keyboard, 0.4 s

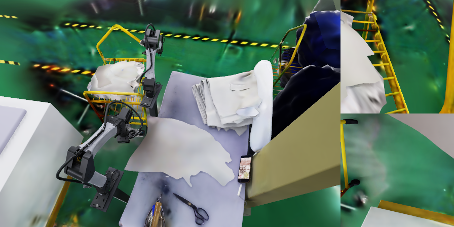R -247 1026 445, 2 99 15, -1 15 -99, 61. L -211 1115 1289, -75 44 49, 35 -37 86, 66. Camera 1143, 1 86 51, 100 -1 0

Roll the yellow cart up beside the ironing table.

R> a36 f8 w25 i1 q3 j1 L> d1 f13 w51 i1 j1
